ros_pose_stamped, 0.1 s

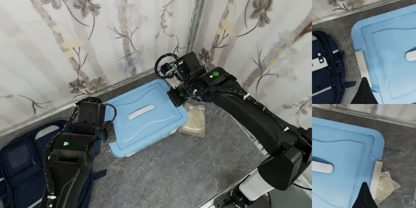R 434 -243 221, 49 13 -86, 23 -97 -1, 0. L 426 51 219, 49 -13 -86, -27 -96 0, 0. Camera 145 -9 787, 44 -24 -87, -48 -88 0
right_pose: {position: {x: 0.4340, y: -0.2432, z: 0.2214}, orientation: {x: -0.958, y: -0.111, z: -0.262, w: 0.038}}
right_gripper: {position: 0.0000}
left_pose: {position: {x: 0.4258, y: 0.0514, z: 0.2191}, orientation: {x: 0.956, y: -0.131, z: 0.261, w: 0.034}}
left_gripper: {position: 0.0000}

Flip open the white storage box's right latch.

right_pose: {position: {x: 0.4370, y: -0.2487, z: 0.2202}, orientation: {x: -0.960, y: -0.099, z: -0.261, w: 0.030}}
left_pose: {position: {x: 0.4259, y: 0.0512, z: 0.2192}, orientation: {x: 0.956, y: -0.131, z: 0.261, w: 0.034}}
